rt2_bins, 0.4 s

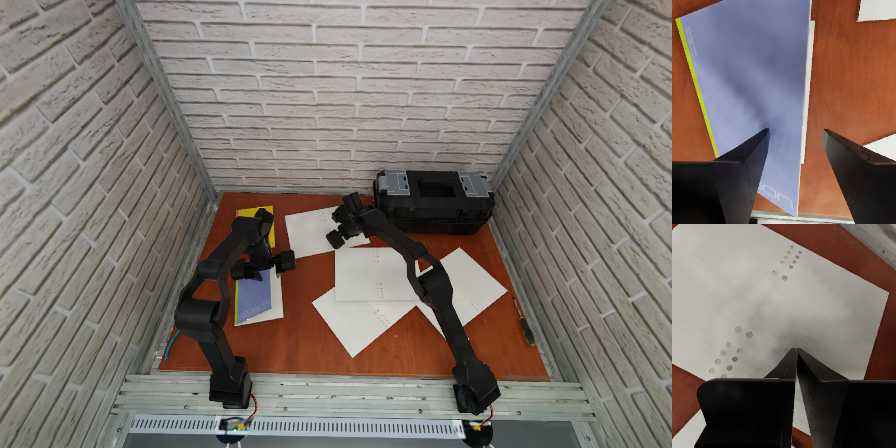R 537 22 40, 49 30 -82, 66 -75 12, 0. L 312 261 81, -3 -6 -100, 20 -98 5, 48. Camera -122 52 890, 63 0 -78, 1 -100 1

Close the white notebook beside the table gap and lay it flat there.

0 128 128 129 128 128 128 255 130 121 110 118 125 129 113
